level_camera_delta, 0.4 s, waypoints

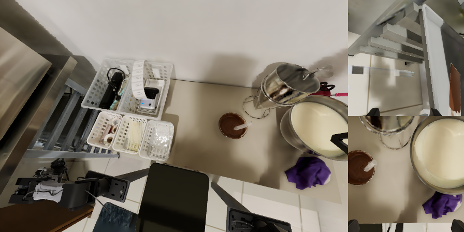R 349 262 25, 9 90 43, 98 0 -22, 92. L -933 853 -12, -54 50 68, 21 -70 68, 50. Camera 566, -9 94 34, 100 10 0

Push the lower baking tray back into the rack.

R500500500 L521487445502523504501
